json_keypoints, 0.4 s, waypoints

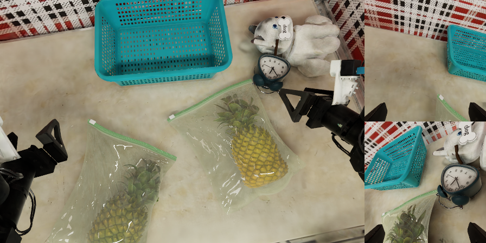R 383 -309 148, 82 38 -42, 11 -83 -54, 95. L 377 256 213, 89 -8 -45, 2 -97 23, 95. Camera 156 -4 754, 33 -5 -94, -19 -98 -1
{"right": {"points": [284.5, -355.0, 199.0, 377.1, -261.6, 179.3, 389.6, -357.3, 117.5]}, "left": {"points": [271.0, 265.9, 267.6, 378.9, 200.2, 226.1, 376.1, 311.8, 200.2]}}

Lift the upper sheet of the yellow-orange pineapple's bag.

{"right": {"points": [304.5, -367.2, 196.3, 370.3, -251.7, 193.6, 388.1, -320.8, 103.9]}, "left": {"points": [281.2, 237.1, 279.5, 372.9, 159.8, 221.9, 371.2, 268.9, 186.9]}}
